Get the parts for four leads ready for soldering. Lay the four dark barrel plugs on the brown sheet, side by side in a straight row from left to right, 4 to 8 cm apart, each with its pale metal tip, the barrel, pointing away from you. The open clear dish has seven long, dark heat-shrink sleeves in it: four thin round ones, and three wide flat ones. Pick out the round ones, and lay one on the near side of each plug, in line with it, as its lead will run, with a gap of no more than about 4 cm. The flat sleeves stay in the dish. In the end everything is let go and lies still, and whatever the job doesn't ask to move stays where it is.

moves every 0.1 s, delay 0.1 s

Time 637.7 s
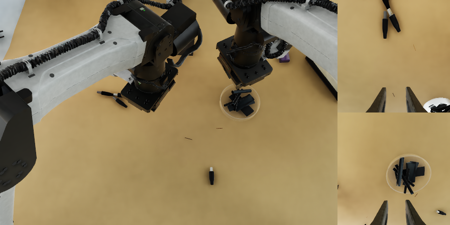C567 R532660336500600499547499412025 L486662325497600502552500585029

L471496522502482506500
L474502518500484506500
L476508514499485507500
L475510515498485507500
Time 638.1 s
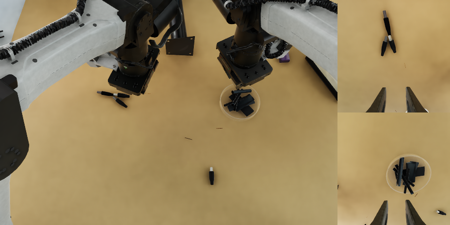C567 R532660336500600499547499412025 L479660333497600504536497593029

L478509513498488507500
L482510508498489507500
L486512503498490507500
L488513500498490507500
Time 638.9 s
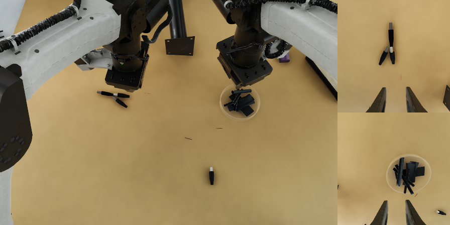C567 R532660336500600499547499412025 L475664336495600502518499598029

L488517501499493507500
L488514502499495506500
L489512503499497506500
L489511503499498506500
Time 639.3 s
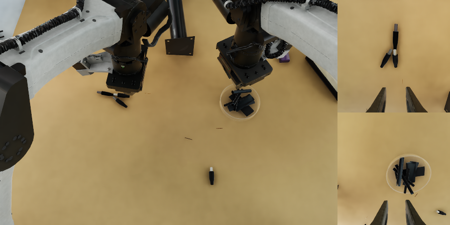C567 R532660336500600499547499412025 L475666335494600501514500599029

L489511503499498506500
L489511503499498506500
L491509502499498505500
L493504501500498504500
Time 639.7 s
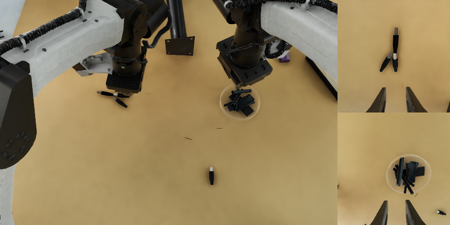C567 R532660336500600499547499412025 L474668336491600500513501599029

L496500500
L498499500
L500499499
hold
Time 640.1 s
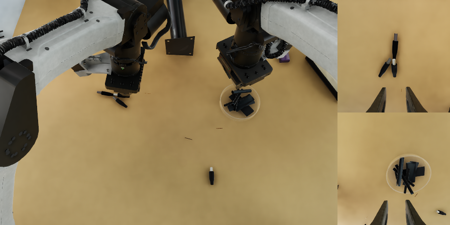C567 R532660336500600499547499412025 L472669336488599500511501599029

L500499498
L500499498
L500499498
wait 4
R501505499500504500490 L500504499499500500489
R503511498500507500490 L499510499499500500489
R503516498500510500494 L499515499499499500494
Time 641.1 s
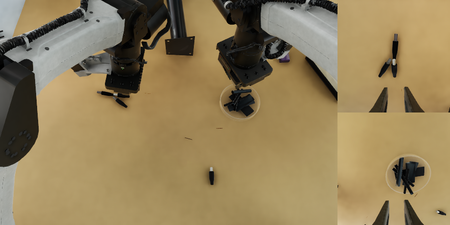C567 R532661335500600498546499411019 L472669336488599500511501599021

R501517502501511500500 L499519499
R499512505502509501500 L500518502
R499511506502508501500 L501517505
R499512505501508500500 L502515506503498497500
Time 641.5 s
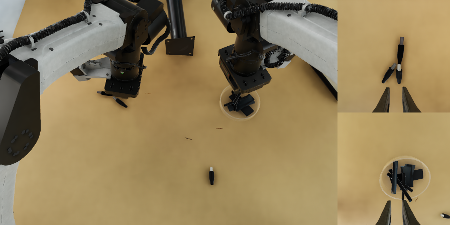C567 R533665334500600498540498408016 L471672334486599497511504599018

R500513504501508500500 L501515505502498498500
R500513503501508500500 L502514506502498498500
R500515502500506500500 L502513508503498497500
R500515503500504500500 L502515507503499497500
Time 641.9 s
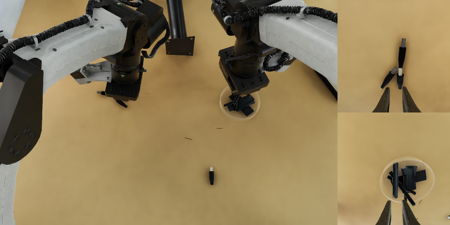C567 R533667334500600499534499406016 L471675334487599498510504599018

R499512504 L501513506502499498500
R500511503 L502509506502499498500
R500510502 L502507506
R501510501 L502507505
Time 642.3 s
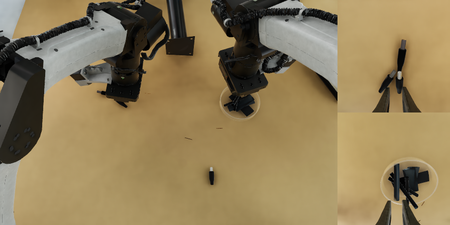C567 R532668335499600500533500406016 L471676335487599498510503599018

R501510501 L502507505
R501509500 L502507505
R501509500 L502506504
R501509499 L501504502
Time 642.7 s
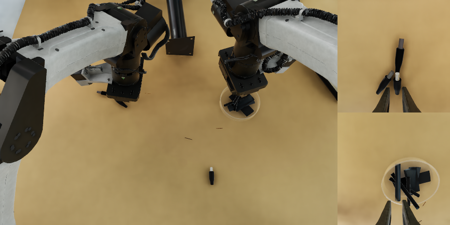C567 R532668335499600501532501405016 L471677335487599499510502599018

R501508499 L501501501
R501506499
R500502500
hold
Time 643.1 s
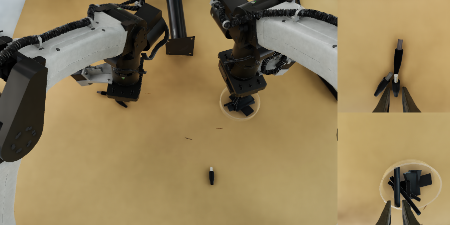C567 R533670335500600499531499405016 L471678336488599499509502600018

hold
hold
L501501500500500499488
L501501500500500499488
L501501497499500500495
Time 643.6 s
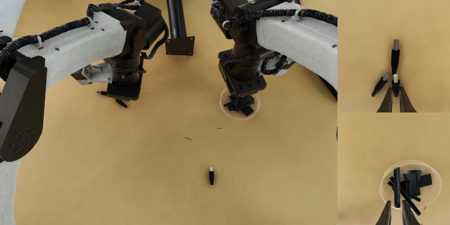C567 R533671335500600499531499405016 L471678337488599500509501600010

L501501496
L501501496
L501501496
L501501496
L500501497
L500501497
L500501497
L501493498499501500500
L503486500500501499500
L507481492500508500500
L511475484500516500500
L514474475499523500500
L519473466499528500500
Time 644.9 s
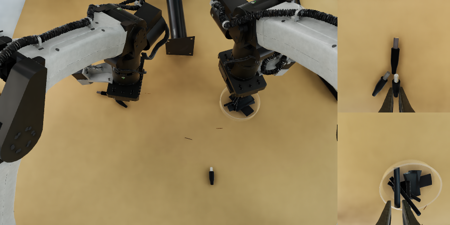C567 R533671335500600499531499405016 L472678335488599500514501599008

L522472465500529499500
L523472467501529498500
L524473470502529498500
L525475471503529497500
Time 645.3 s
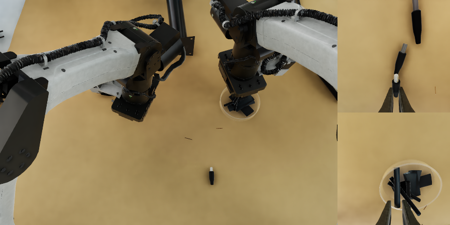C567 R533671335500600499531499405016 L477676323487599500539505592008

L526477472503529497500
L526478473504529496500
L527478475504529495500
L527478476504529495500
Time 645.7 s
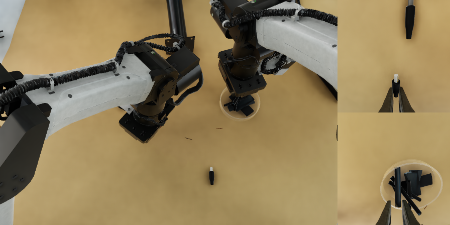C567 R532670335500600499531499405016 L484675312487599501563507578008

L528479476504529495500
L529480475504529495500
L528481474504529495500
L529481474504529495500
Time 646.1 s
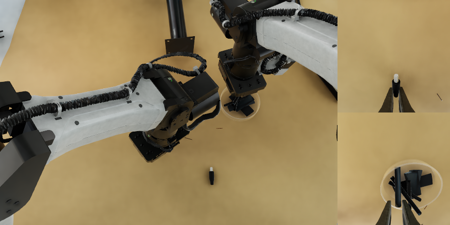C567 R532670335500600499531499405016 L490675302488599504581508558008

L529482474504529494500
L529482475503528494500
L522482484503521494500
L521482487503519494500
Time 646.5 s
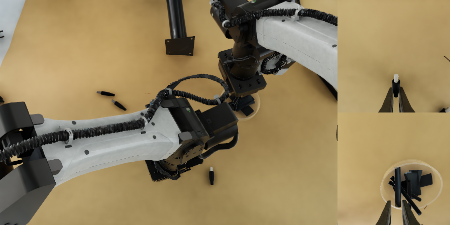C567 R532670335500600499531499405016 L497676292490599506594507534008

L521483487503518494500
L521484485503518494500
L519484488503515494500
L516488492502515494500
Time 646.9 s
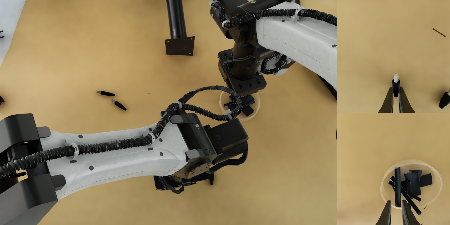C567 R532670335500600499531499405016 L500676288492599507598507520008

L514490497502514495500
L513491497502515495500
L515492496502515495500
L513492496502513495500
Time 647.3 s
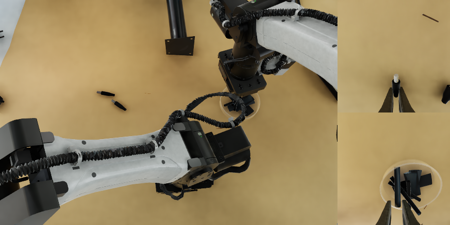C567 R532670335500600499531499405016 L501677286493599508599506509008

L513493498502510495500
L511495500502507495500
L511496500502505495500
L510496500502504496500
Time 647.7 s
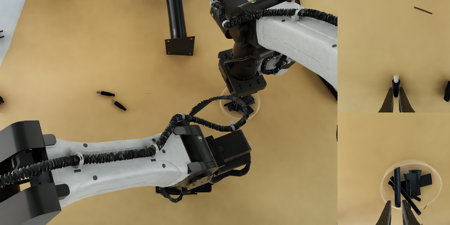C567 R532670335500600499531499405016 L502678285494599508600505503008

L510496500501504496500
L510496500501504496500
L510496500501504496500
L510496500501504496500
L510496500501503496500
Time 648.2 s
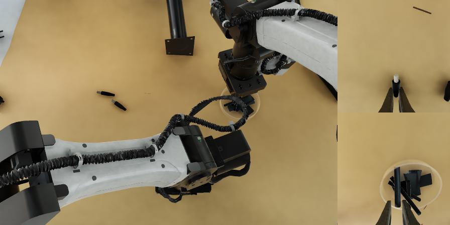C567 R532670335500600499531499405016 L502678285495599508600505502008

L510496500502503496500
L510496500502503496500
L509496500501503496500
L510496500501503496500
L510496500501503496500
L510496500502503496500
L509496500502502496500
L509497500501502496500
L510497500501502496500
L510497500501502496510
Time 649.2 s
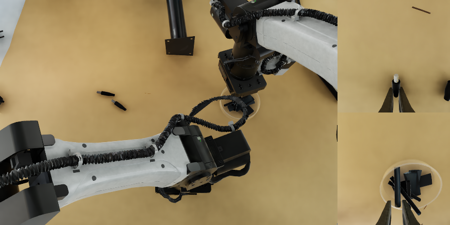C567 R532670335500600499531499405016 L502678285495599509600505502008

L509497500501502496510
L509497500502502496508
L508497500501502497500
L508497500501502497500
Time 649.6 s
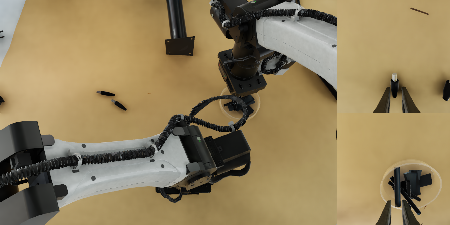C567 R532670335500600499531499405016 L502678285495599509600505501017

L508497500501502497500
L508497500501502497515
L508497500501502497515
L507497499501502498508
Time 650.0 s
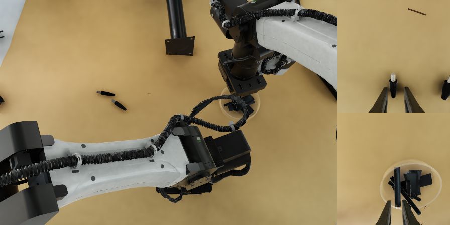C567 R532670335500600499531499405016 L503678286497600509600503501028

L503497499
L499497500
L498497501
R500501500 L500490502500499500500
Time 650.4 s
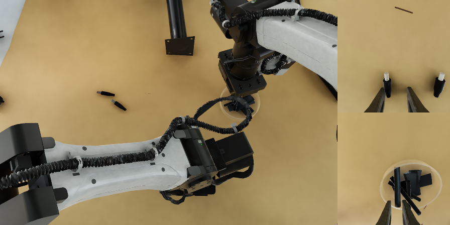C567 R532670335500600499531499405016 L505678285500599510600500499031

R500502500 L503482503
L500471505500494499500
L496463508499490500500
R500502500500500500489 L485462514498485500500
R500502500500500500489 L477460520498482500500
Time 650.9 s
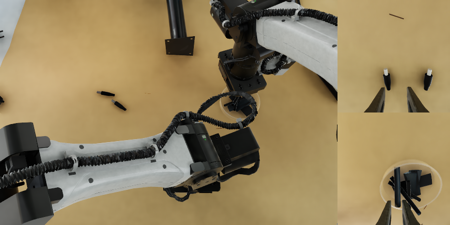C567 R532670335500600499531499405012 L507673286500600510600500501031

R500502500 L470462528498480500500
L468465530498480500500
L468471530498481500500
L467474529498481499500
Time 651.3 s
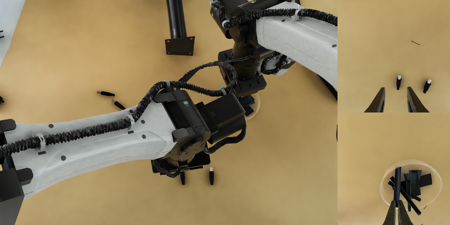C567 R533670335500600499531499405004 L500666295498600508598500518031

R500494502501500500507 L468477529498481499496
R499486503 L468477530498481498500
R499475503502495498500 L469479529498482498500
R499464503503489497500 L470480530498482498500
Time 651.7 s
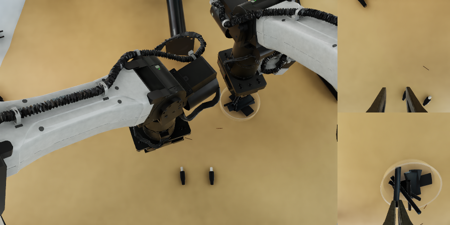C567 R532669336500600499531500405004 L490664305497600506594501535028

R500465488502484494500 L470482529499482498500
R499469472501481493500 L470483529499482498500
R496474457502479493500 L469487529498482498500
R495475450503479493500 L469489529498482498500
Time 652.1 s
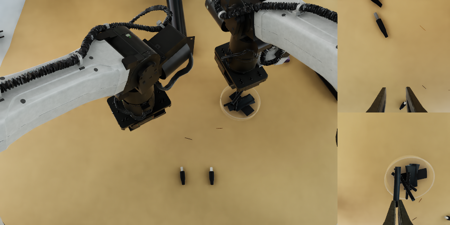C567 R531664334504600501543499410004 L481662316497600504586500550028

R497479450504480493500 L470493529498482499495
R497483454505481494500 L470497528497482499495
R497486456505481494500 L471504526496482500500
R496487458507481495500 L471510525495482500500
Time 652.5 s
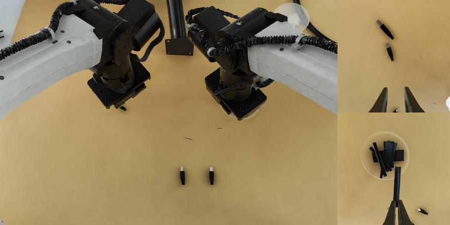C567 R529660318510599504560497420004 L473660326500600505577497564024

R494488460508481496500 L479521513494482500500
R494490461509481497500 L487528503494481500500
R493492464509482498500 L496522498496486500500
R492493465510482499500 L498516497497490500500
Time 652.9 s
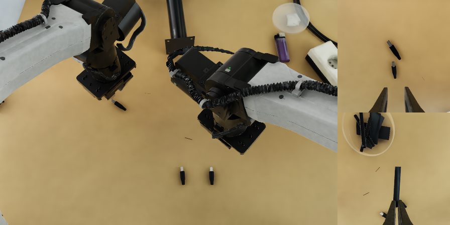C567 R527659303516598509575494434004 L466665331499600501566500575024

R491495465510482500500 L499509500498493500500
R491496465510483500500 L498506500499495500500
R491499466510483501500 L498506499499496500500
R490501467511485501500 L498505499499497500500
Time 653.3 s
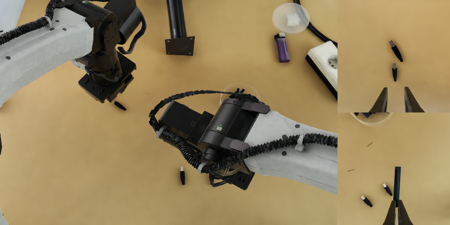C567 R524659289517597518588494452004 L467667331499600500562500578024

R491503467511485502500 L498504499
R490505468511486503500 L498502500
R490508469510486504500 L498501500
R490510472510488505500 L498500500
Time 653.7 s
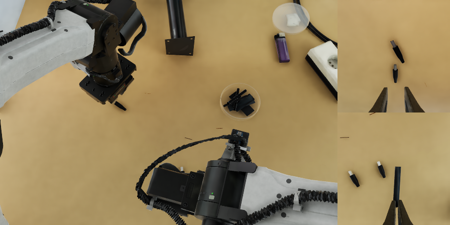C567 R522663276515595527596493471004 L467668330499600499560501580024

R491506482508492506500 L498500500
R492507488507494506500
R492509491507494506500
R494511491506494505500
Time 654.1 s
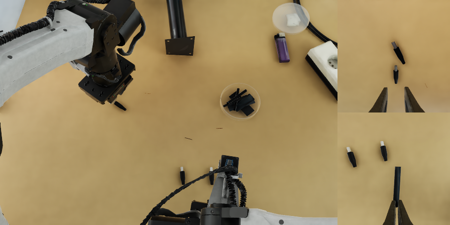C567 R520666268511593534598495483004 L466668330499600499560501580024

R494511490505494504500
R495507496505497504500
R496508501505496504500
R498508505505496503500
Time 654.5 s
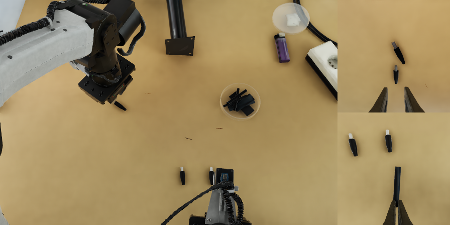C567 R519670265507592538599496490004 L466668330499600499560501580024

R499508506504495503500
R497507506504493502500
R497508507504492502500
R497507507504492502500
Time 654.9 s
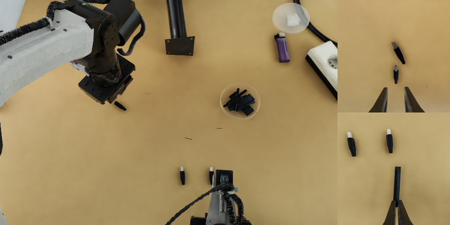C567 R519672266505592540600498493004 L466668330499600499560501580024

R498505506504494502500
R497502504503496502500
R497500504503497502500
R499500504503498502500
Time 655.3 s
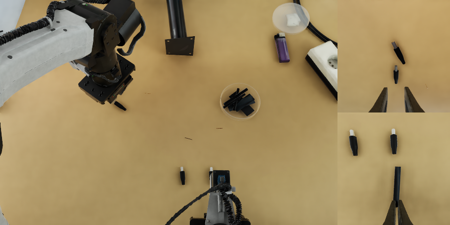C567 R519674266503591541600498497004 L466668330499600499560501580024

R500500503502498501500
R500500503
R500499503
R499499502
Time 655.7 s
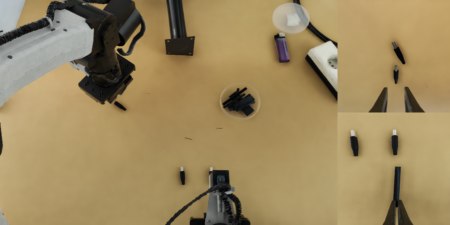C567 R519674267502591542600498499004 L466668330499600499560501580024

R499498501
R499498500
R499498500
R499498500
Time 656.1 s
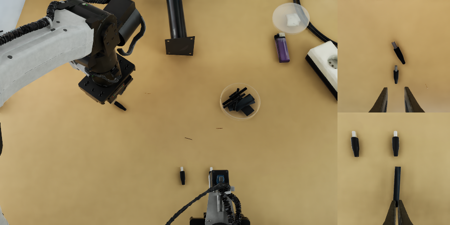C567 R519674267502590543600498500004 L466668330499600499560501580024

R499498500
hold
hold
hold
hold
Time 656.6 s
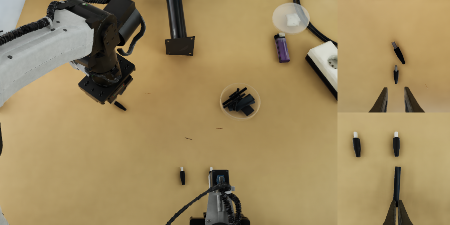C567 R518674267501590543600499500004 L466668330499600499560501580024

hold
R502503499500496499500 L501505500
R503506498500492497500 L502511499
R503506499500493497500 L502515500
R500505500500495498500 L503518501
R498503500 L504520503
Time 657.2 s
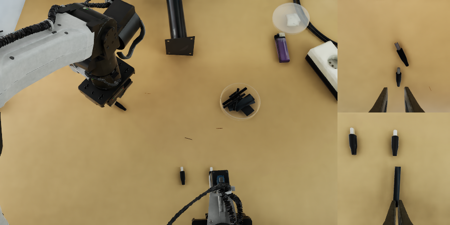C567 R520675267501590543600497504004 L466670329499600498560502580024

R499502499 L504523503
R500502499500499499514 L504521503
R500502500500500499511 L504518503
R500502500500500499520 L504512503
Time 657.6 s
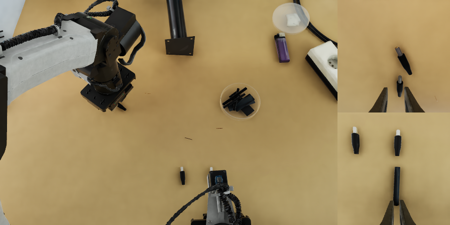C567 R519675267500590543600497506012 L465676329499600498560502580024

R500502499500500499514 L504508503
R500502500500500499508 L504507502
L503506501
L503506501
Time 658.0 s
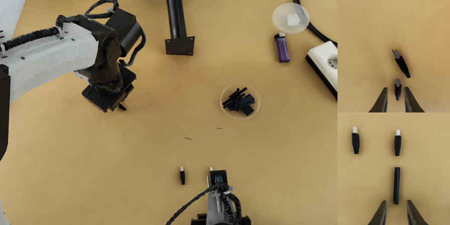C567 R519675267500590543600497506029 L466677330499600499560501580024

L503506500
R496492499500500503500 L502505500
R491483499500500507500 L502503501
R492472503499504507500 L502500501
